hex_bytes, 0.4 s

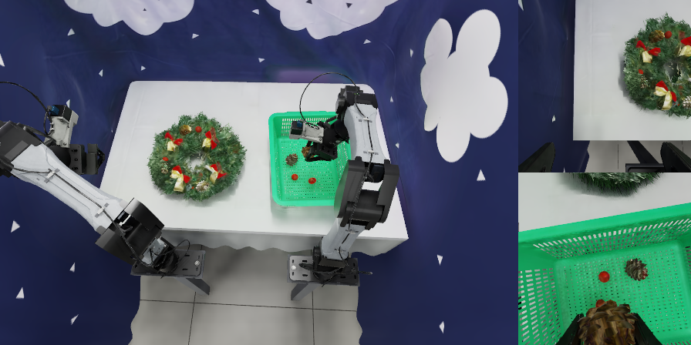R 154 790 474, -47 88 2, 12 4 99, 41. L -424 647 376, 4 83 55, 100 -1 -5, 92. Camera 953, 0 89 46, 100 -1 0

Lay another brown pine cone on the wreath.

CDB81EAA77CB69890FFFF800800800800800800000
